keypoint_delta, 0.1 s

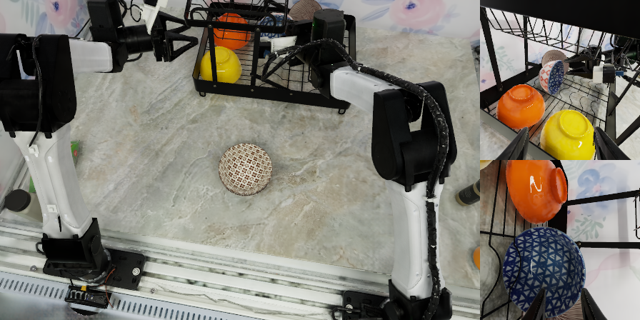R 114 608 644, -39 33 86, 0 -94 35, 36. L -125 573 600, 95 13 30, 32 -16 -94, 63. Camera 718, 0 91 42, 100 0 0

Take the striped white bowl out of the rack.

R521493479507478516527487510 L500500500501499496499501504
